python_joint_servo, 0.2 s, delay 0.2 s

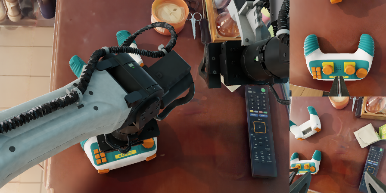R joints 2 76 73 -62 -11 -3, 302 -191 202, 40 20 -89, 15 -98 -15, 89. L joints -51 101 76 -62 -8 -66, 223 -11 89, 13 4 -99, 26 -97 -1, 2. Camera 3 0 703, 44 -8 -89, -4 -100 7
right.servo_j([0.027, 1.324, 1.268, -1.088, -0.189, -0.047])
right.gripper.move(0.089)
left.servo_j([-0.894, 1.756, 1.324, -1.090, -0.132, -1.149])
left.gripper.move(0.002)

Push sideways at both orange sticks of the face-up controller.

right.gripper.move(0.090)
left.servo_j([-0.893, 1.766, 1.277, -1.024, -0.132, -1.146])
